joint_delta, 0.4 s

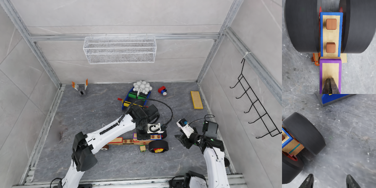R joints -20 56 37 -44 -40 -50, 243 -277 132, 55 48 -68, 65 -76 -1, 45. L joints -57 124 123 -79 4 32, 239 -82 146, 3 -18 -98, -100 -3 -2, 0. Camera -67 -30 912, 61 -4 -79, -5 -100 2

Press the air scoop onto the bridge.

R500500500500500500501 L501528490475498501500
